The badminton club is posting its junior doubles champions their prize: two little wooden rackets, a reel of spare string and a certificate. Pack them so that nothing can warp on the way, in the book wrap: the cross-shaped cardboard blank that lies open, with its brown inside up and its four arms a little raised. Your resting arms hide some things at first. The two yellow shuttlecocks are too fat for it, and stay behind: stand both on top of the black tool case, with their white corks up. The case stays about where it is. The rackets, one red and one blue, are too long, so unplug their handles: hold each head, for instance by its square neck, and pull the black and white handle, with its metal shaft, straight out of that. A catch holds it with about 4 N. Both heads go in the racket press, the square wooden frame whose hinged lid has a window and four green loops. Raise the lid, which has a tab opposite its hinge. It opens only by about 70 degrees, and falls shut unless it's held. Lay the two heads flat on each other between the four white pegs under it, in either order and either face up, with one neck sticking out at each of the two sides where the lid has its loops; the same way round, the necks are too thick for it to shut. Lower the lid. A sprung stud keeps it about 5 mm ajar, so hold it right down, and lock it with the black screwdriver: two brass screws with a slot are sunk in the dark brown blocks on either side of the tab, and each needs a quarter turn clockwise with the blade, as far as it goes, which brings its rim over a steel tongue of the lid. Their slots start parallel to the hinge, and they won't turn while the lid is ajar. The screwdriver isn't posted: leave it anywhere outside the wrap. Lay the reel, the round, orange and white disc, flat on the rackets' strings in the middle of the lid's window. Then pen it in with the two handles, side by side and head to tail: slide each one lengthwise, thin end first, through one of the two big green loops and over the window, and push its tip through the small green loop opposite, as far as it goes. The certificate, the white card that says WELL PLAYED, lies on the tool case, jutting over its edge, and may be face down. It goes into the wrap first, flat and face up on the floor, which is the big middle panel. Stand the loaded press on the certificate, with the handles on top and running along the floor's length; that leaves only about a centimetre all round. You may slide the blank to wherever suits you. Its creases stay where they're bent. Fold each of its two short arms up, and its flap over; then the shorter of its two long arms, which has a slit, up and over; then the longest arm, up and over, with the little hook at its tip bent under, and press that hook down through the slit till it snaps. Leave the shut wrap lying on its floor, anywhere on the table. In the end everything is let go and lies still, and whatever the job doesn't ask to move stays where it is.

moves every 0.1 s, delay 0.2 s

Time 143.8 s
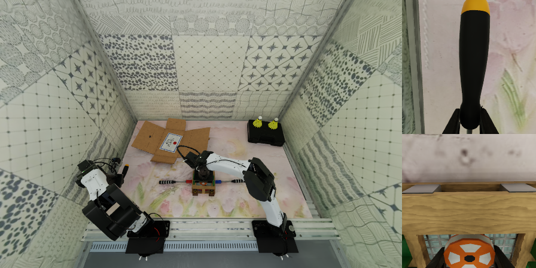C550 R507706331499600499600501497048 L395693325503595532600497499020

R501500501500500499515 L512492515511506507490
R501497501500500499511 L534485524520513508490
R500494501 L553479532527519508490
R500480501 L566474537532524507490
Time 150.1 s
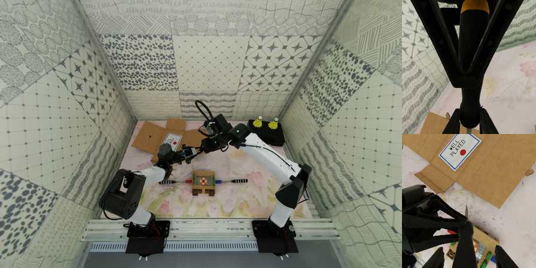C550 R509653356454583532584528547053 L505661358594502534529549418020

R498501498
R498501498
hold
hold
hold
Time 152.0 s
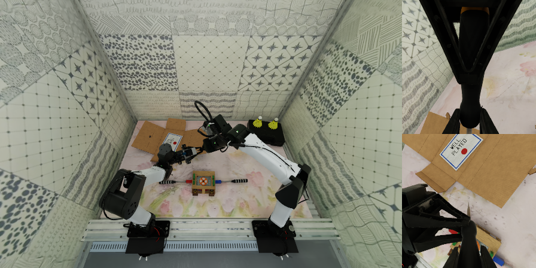C550 R508653355454583532583528547023 L505661358594502535529549418020

L500500500500500500521
hold
R499499498
R499499498
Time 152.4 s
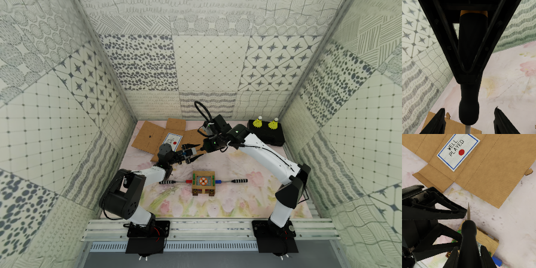C550 R509653356456583533584527547023 L505661358594502535529549418049

R499499498
R499499498 L497500500
L495500499
L480500493
L466500486
L459496481498502504534
L465490477497504508534
R501492493501495498490 L481509469485509515518
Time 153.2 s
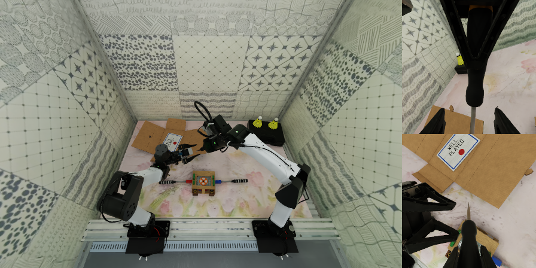C550 R509653356455583533584526547023 L496661357593503538531549419065

R502486487503490496490 L492534464473512521500
R507486471504479488490 L496570452459516525500
R510488458505470483490 L494597440448519526500
R517497446503463476490 L493596434449519522500
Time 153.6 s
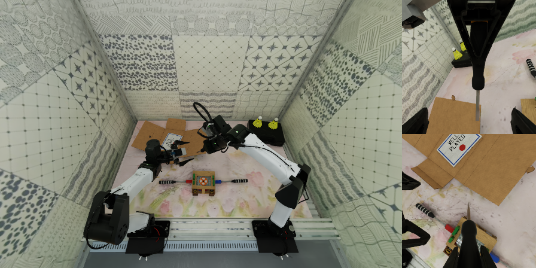C550 R509653353457585530581522554023 L491660352593521531519545413083

R525505440502459472490 L493584432453518517500
R529504440502457472490 L494550445468513510500
R530502443502456474490 L496520463483508504500
R529512448503458477490 L498503479493505501500
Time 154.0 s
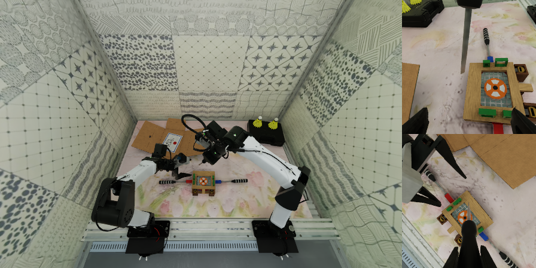C550 R512656335469594514556506582023 L489687337588547502500504400083

R526523453504459480490 L500499487495503500500
R526528462503467483490 L500498490496502499500
R521525473502474487490 L500499491496502499500
R513511489503485493490 L501499492497501499500
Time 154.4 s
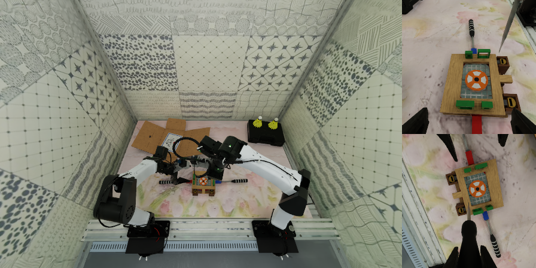C550 R518664318487599504517498599023 L489687334588548498497501400083

R508500497503492497490 L501498494
R505493501504496500490 L501498496
R505492501503498500490 L501498497
R505492501 L501498498
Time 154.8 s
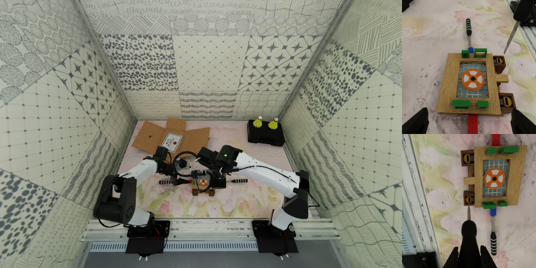C550 R520668316492600503504498600023 L489688333587548496496499400083

R506492500 L501498498
R505493499 L500498498
R504495499 L500500498
R503498499
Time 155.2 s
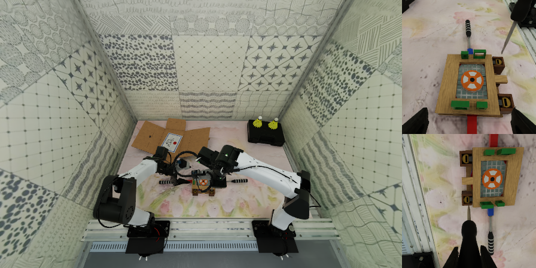C550 R520667316492600505503495600023 L489687333588547496496499400083

hold
hold
hold
hold
